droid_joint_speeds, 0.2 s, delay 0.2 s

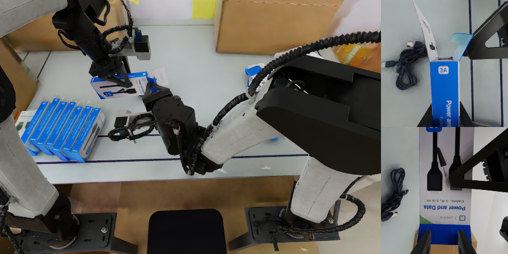R joints 61 105 37 60 39 -91, 308 68 148, 92 37 -10, 5 13 99, 31. L joints -10 107 95 -76 25 80, 341 135 154, -4 -42 -91, -100 0 4, 22. Camera -75 -8 554, 55 -4 -83, -4 -100 2

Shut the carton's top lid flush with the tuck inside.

[-0.06, 0.02, 0.02, 0.01, -0.06, -0.01, 0.69, 0.00, -0.01, 0.00, 0.01, 0.00, -0.01, 0.79]
